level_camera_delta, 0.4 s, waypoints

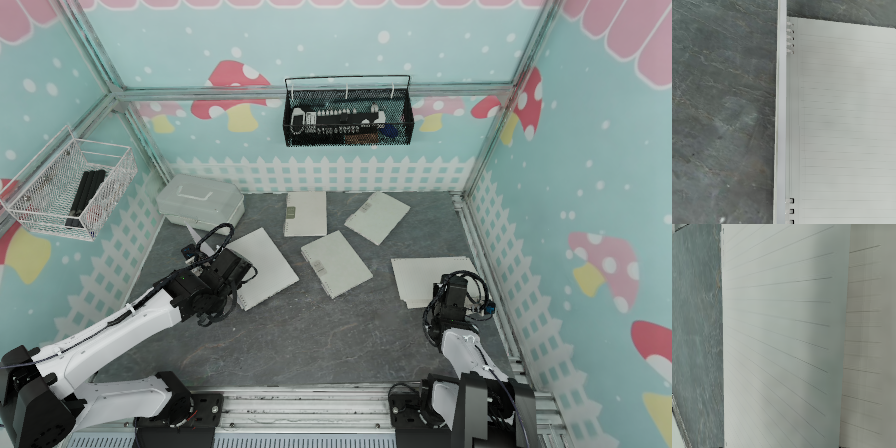R 309 809 412, 31 63 71, 1 74 -67, 45. L -309 711 397, -31 72 62, 80 -16 58, 2. Camera 882, 0 77 64, 100 1 0

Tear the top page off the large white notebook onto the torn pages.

R504508457493502498501 L497504500503498500498
